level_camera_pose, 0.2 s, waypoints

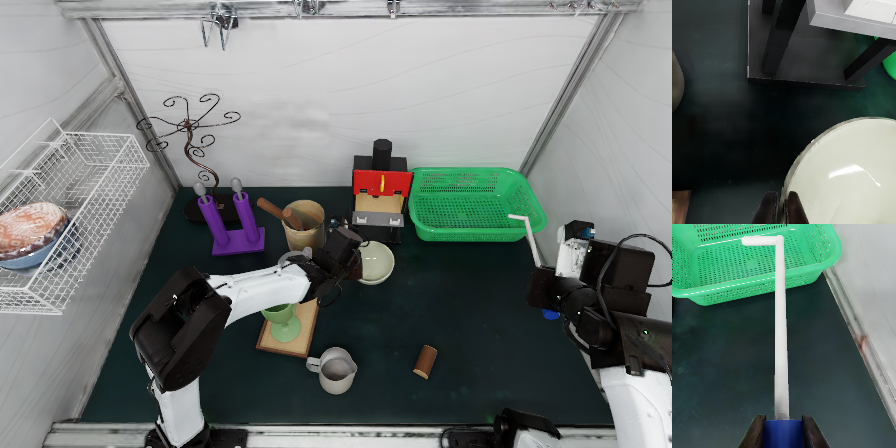R 378 530 317, 18 66 73, 97 0 -25, 22. L 27 696 475, 30 67 68, 95 -27 -16, 6. Camera 792, -1 76 65, 100 1 0
R595633329518566573597500475022 L507674369530567568595473484006

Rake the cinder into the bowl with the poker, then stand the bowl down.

R595633329519566573597500475000 L507672370530565569595472485000
